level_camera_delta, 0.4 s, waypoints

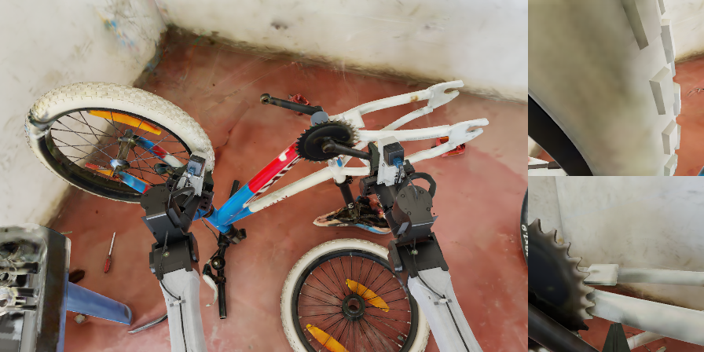R 123 685 483, -22 -9 97, 98 0 22, 0. L -252 713 491, 20 17 97, 90 36 -25, 41. Camera 1117, -13 84 53, 99 15 0

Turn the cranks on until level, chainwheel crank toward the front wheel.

R487524496496501499500 L503497496501501501540
